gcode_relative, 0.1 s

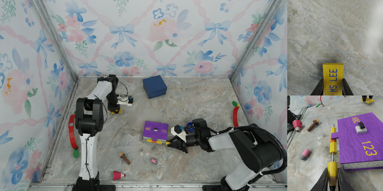R 224 -63 38, 2 91 -41, 96 -14 -25, 16. L 442 239 26, -3 -10 -99, -99 -11 4, 30. Camera -119 70 881, 62 0 -78, 0 -100 0

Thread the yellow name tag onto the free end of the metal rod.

T1 G91 G1 X0.0 Y0.0 Z0.0 A0.0 B0.0 C0.0 S9.1
T2 G91 G1 X-2.2 Y1.1 Z-0.4 A-0.1 B-0.4 C-3.3 S24.3
